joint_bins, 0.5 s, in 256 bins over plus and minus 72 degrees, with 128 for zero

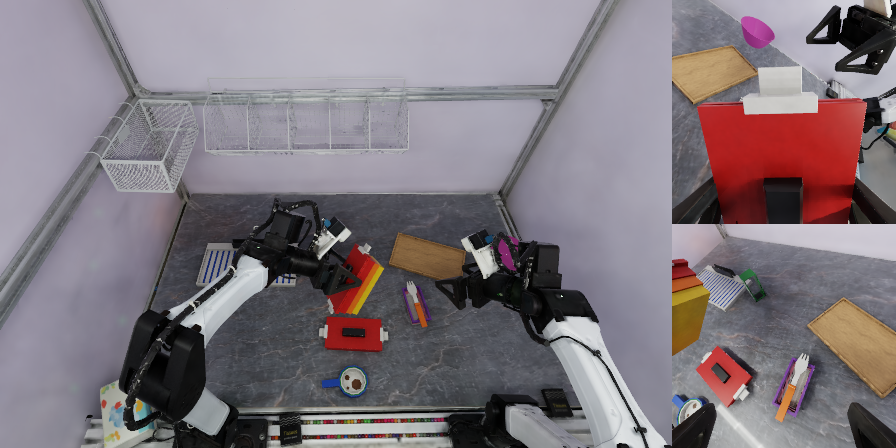R joints -3 57 51 -41 -36 -16, 275 -220 225, 59 56 -58, 54 -81 -23, 94. L joints -25 90 67 -25 54 9, 291 18 222, 2 -90 -43, -84 -24 48, 84. Camera -118 63 894, 64 -2 -77, -2 -100 1

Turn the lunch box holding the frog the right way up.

128 144 140 119 143 110 255 120 160 167 88 84 174 194
